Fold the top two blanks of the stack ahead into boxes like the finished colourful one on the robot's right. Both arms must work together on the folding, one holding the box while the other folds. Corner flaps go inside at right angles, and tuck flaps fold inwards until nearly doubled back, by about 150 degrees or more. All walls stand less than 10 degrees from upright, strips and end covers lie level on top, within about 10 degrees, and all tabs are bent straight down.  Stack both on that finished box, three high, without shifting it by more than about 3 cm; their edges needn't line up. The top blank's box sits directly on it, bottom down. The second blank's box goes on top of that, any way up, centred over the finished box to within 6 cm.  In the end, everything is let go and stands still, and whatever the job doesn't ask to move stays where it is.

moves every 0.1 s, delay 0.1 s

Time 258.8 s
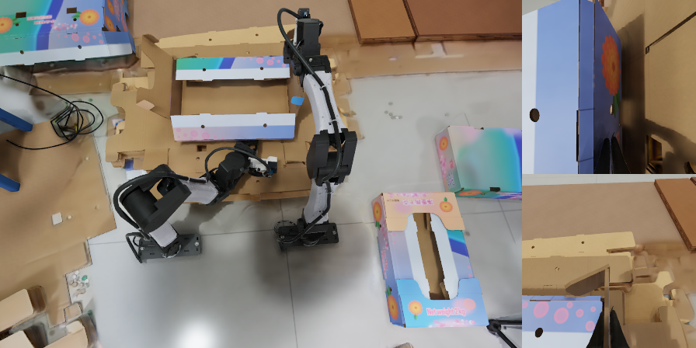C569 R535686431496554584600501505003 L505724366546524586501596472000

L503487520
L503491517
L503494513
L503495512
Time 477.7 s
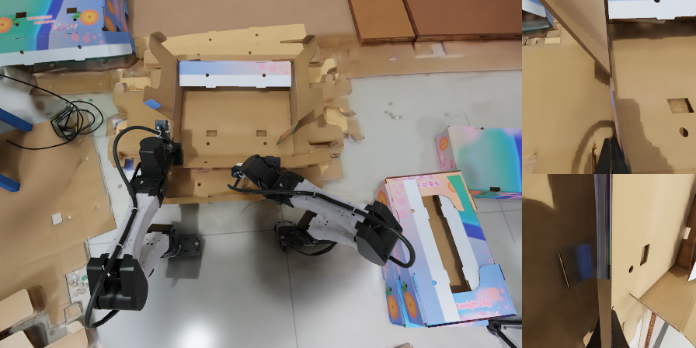C569 R513727346498568573500427568003 L437718361502552585600502497000

L522502509499493500500
L521499517499493500500
L518492526501493500500
L517485533503494499500
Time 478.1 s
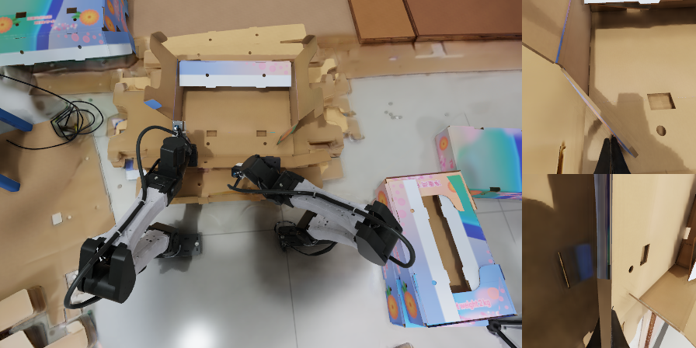C569 R513727346498568573500427568003 L447722362500556583600503498000

L511483537504494499500
L508485539503495499500
L505487528503496499500
L503488516503497499500
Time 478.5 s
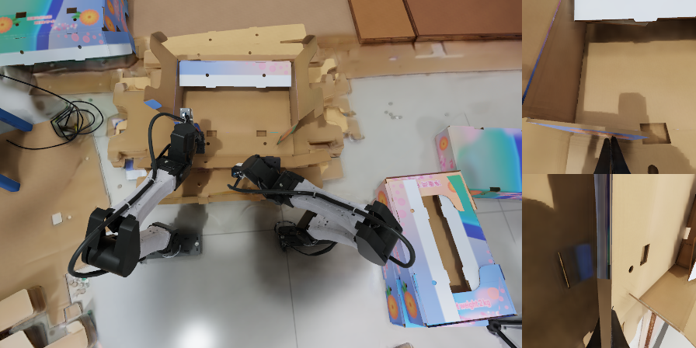C569 R513727346498568573500427568003 L451721372498555583600503500000

L503477493503498499500
L503466476503498499500
L503452465505498498500
L503445464507497498500
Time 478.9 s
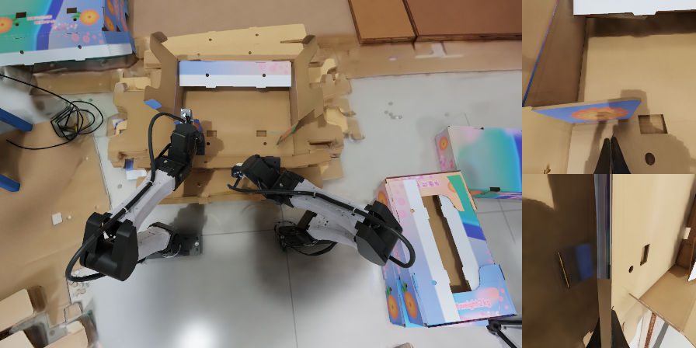C569 R513727346498568573500427568003 L451719367498558581600504500000

L490456470504496498500
L478467476501495498500
L476476482500496498500
L475479482499498497500
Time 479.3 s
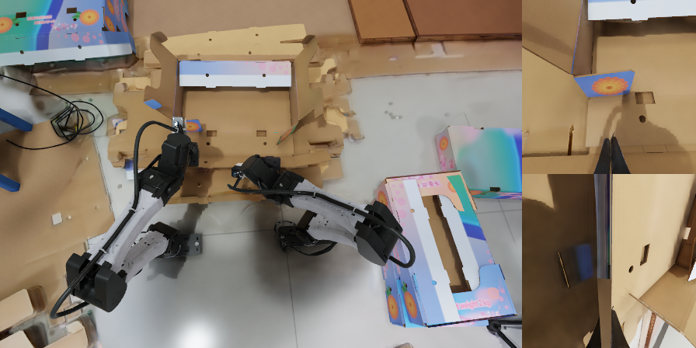C569 R513727346498568573500427568003 L447710354496560580600504501000

L475480480497500497500
L479480482498502498500
L480478482498503499500
L479480479496504499500
